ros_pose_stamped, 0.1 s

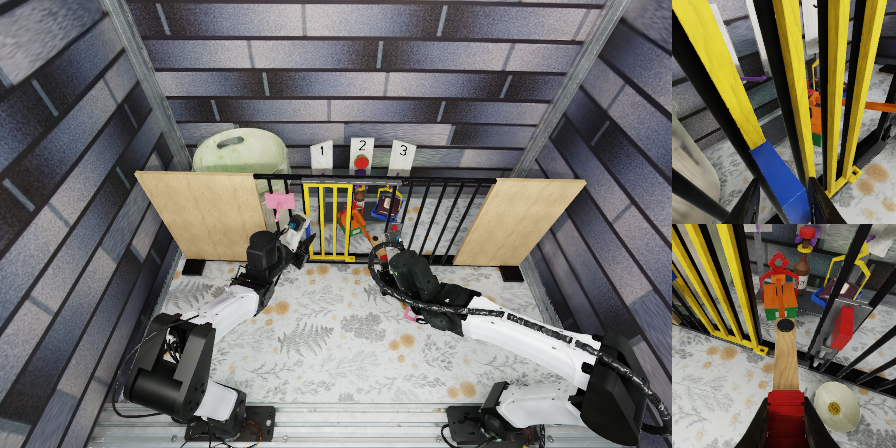R 320 -64 202, 83 24 -50, 30 -95 5, 23. L 412 139 199, 83 -52 -21, -55 -81 -19, 34. Camera -128 70 886, 64 -1 -77, 0 -100 1
right_pose: {position: {x: 0.3199, y: -0.0645, z: 0.2024}, orientation: {x: -0.855, y: -0.144, z: -0.495, w: 0.056}}
right_gripper: {position: 0.0230}
left_pose: {position: {x: 0.4121, y: 0.1393, z: 0.1988}, orientation: {x: 0.725, y: -0.284, z: 0.617, w: 0.114}}
left_gripper: {position: 0.0344}

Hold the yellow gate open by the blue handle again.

right_pose: {position: {x: 0.3281, y: -0.0557, z: 0.2177}, orientation: {x: -0.838, y: -0.169, z: -0.510, w: 0.098}}
right_gripper: {position: 0.0000}
left_pose: {position: {x: 0.4149, y: 0.1442, z: 0.2046}, orientation: {x: 0.723, y: -0.276, z: 0.625, w: 0.103}}
left_gripper: {position: 0.0335}
